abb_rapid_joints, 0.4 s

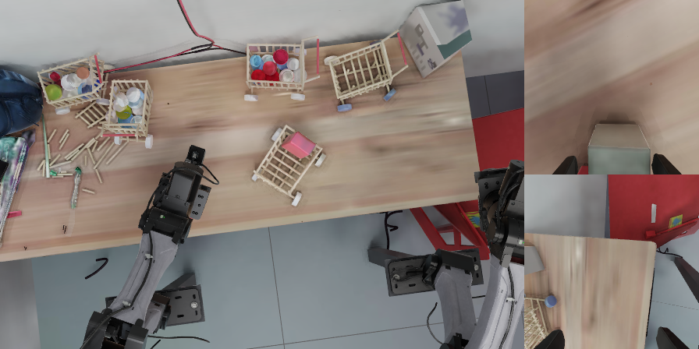R joints -21 53 66 -80 7 66, 164 -389 227, 33 -24 -91, -95 -7 -32, 68. L joints -27 77 39 -30 -5 1, 260 205 54, 38 -7 -92, -43 -90 -11, 56. Camera 162 63 1474, 7 -2 -100, -13 -99 1
T_ROB_R: MoveAbsJ [-21.2,52.7,65.8,-79.5,6.7,66.4], vmax, fine, tool0;
T_ROB_R: g_MoveTo 68.3;
T_ROB_L: MoveAbsJ [-26.6,76.6,39.1,-29.9,-5.3,1.4], vmax, fine, tool0;
T_ROB_L: g_MoveTo 56.0;

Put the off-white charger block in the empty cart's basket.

T_ROB_R: g_MoveTo 69.1;
T_ROB_L: MoveAbsJ [-26.8,78.7,38.1,-27.6,-5.5,1.3], vmax, fine, tool0;
T_ROB_L: g_MoveTo 54.1;
